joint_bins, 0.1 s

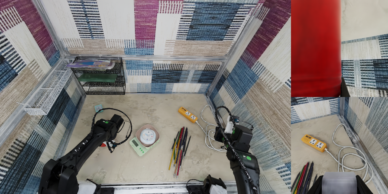R joints -18 42 46 -36 1 1, 257 -395 236, 79 -29 -54, -34 -94 0, 49. L joints -23 82 63 -72 -48 90, 265 329 169, 29 69 -67, -92 40 1, 6. Camera -70 57 872, 67 -4 -74, -3 -100 2

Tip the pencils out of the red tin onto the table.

128 128 128 128 128 128 21 128 128 127 129 128 128 0
